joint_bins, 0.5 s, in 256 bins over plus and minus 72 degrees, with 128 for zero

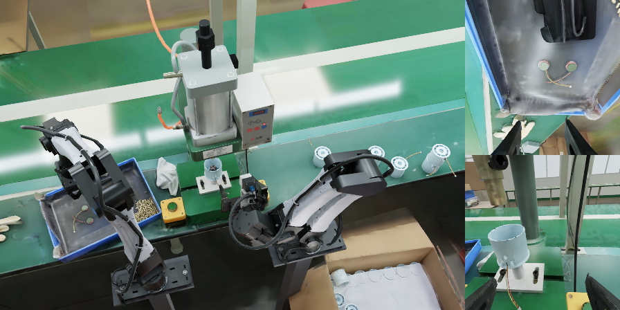R joints 89 66 8 29 83 32, 173 -56 153, 99 8 -6, 8 -100 -6, 91. L joints 25 104 83 -68 -14 98, 291 413 122, -8 23 -97, -95 -31 1, 42. Camera -453 118 1215, 56 -14 -82, -25 -97 0

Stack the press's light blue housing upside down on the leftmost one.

126 157 130 180 122 99 254 128 128 128 128 128 128 116
